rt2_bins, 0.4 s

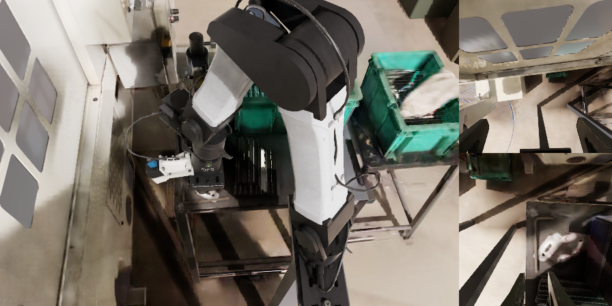R 205 -363 82, 11 1 -99, 12 -99 0, 25. L 272 232 471, 49 -1 -87, -1 -100 0, 92. Camera 157 5 776, -1 -54 -84, -100 0 1

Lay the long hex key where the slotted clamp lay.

0 127 128 128 128 128 128 183 128 128 128 128 128 128 0
